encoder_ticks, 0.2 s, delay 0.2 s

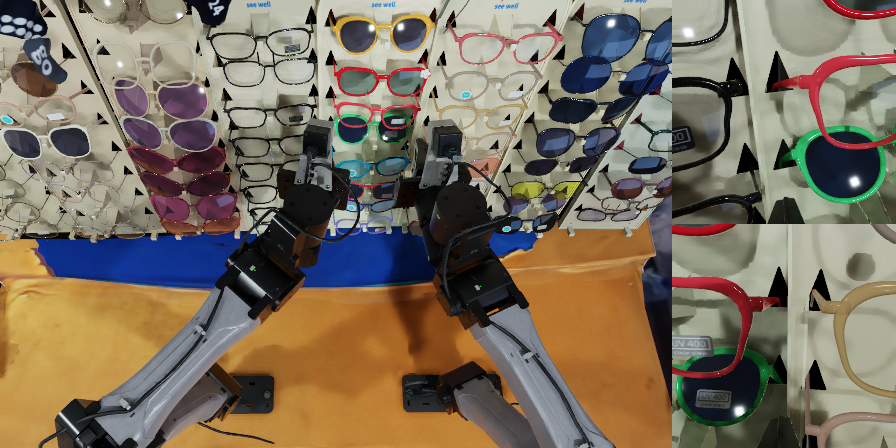R joints 23 63 59 -6 17 4, 371 -122 338, 97 10 -20, 10 -99 -1, 0. L joints -41 73 66 -5 -29 -7, 369 24 341, 96 -19 -20, -19 -98 -1, 0. Camera 48 18 903, 33 -2 -94, -1 -100 2
2307,2766,2716,1974,2241,2090,0,1586,2883,2797,1990,1723,1972,0

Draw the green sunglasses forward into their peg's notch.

2286,2832,2759,2016,2238,2090,0,1613,2941,2835,2037,1720,1973,0
